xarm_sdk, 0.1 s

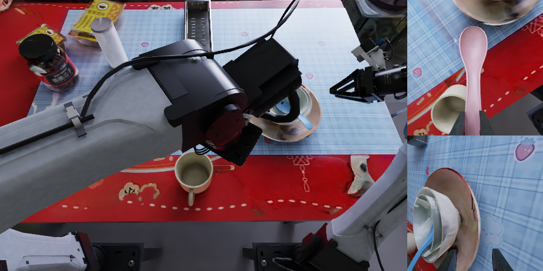R 400 -369 88, 27 66 -70, 19 -75 -63, 38. L 215 -60 189, 28 -18 -95, -55 -83 -1, 15. Camera 36 -18 578, 44 1 -90, 0 -100 -1
right.set_servo_cartesian([400.5, -368.7, 88.1, -138.1, -19.0, -2.4])
right.set_gripper_position(348)
left.set_servo_cartesian([215.0, -60.5, 189.5, -179.6, -19.1, -33.6])
left.set_gripper_position(140)

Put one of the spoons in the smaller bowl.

right.set_servo_cartesian([401.9, -368.9, 73.0, -136.6, -18.0, -2.3])
right.set_gripper_position(354)
left.set_servo_cartesian([246.2, -98.9, 185.6, -180.0, -22.2, -32.0])
left.set_gripper_position(0)
